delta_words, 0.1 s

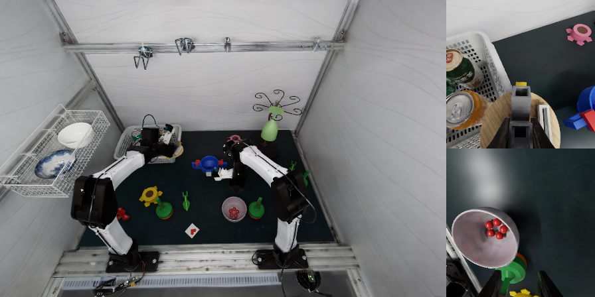R 62 757 404, -7 99 -16, 23 17 96, 37. L -257 705 615, 30 65 70, 92 1 -40, 20. Camera 882, 0 76 65, 100 0 0

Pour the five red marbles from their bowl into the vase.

R right 3 down 8 near 2 tipnear 1 tipright 2 close 1 L right 0 close 20
